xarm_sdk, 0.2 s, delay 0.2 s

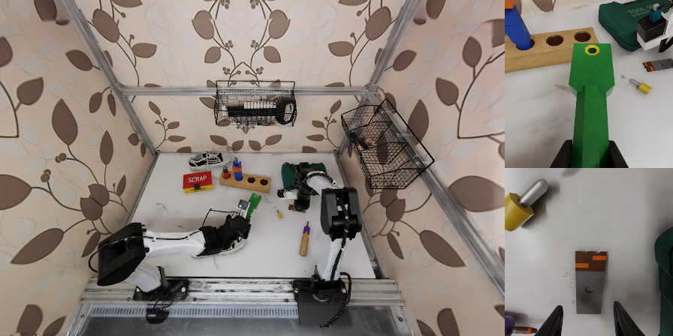R 356 -269 40, 1 4 -100, 98 -21 0, 46. L 254 -16 122, 75 -36 -55, -43 -90 0, 28. Camera -123 -57 912, 63 1 -77, 1 -100 -1
right.set_servo_cartesian([355.7, -269.3, 40.0, -180.0, -2.1, 78.0])
right.set_gripper_position(419)
left.set_servo_cartesian([254.0, -16.2, 121.7, 179.5, -56.5, -25.1])
left.set_gripper_position(255)

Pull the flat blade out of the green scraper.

right.set_servo_cartesian([350.3, -295.2, 64.1, -180.5, -22.4, 77.8])
right.set_gripper_position(422)
left.set_servo_cartesian([253.8, -16.4, 121.8, 179.5, -56.4, -25.2])
left.set_gripper_position(0)
